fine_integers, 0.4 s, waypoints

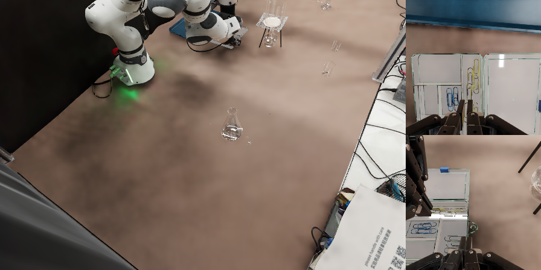R 286 -105 23, -1 65 -76, 100 1 0, 3. L 216 -49 35, 0 1 -100, 0 100 1, 7. Camera 845 -1142 900, -36 44 -82, 83 55 -7
28638,-10548,2331,-18065,-18206,-6600,259,21642,-4914,3516,-5,-31397,-103,710

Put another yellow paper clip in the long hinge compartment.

28653,-10543,2340,-18070,-18199,-6596,0,21602,-4684,3809,10,-31417,-118,684
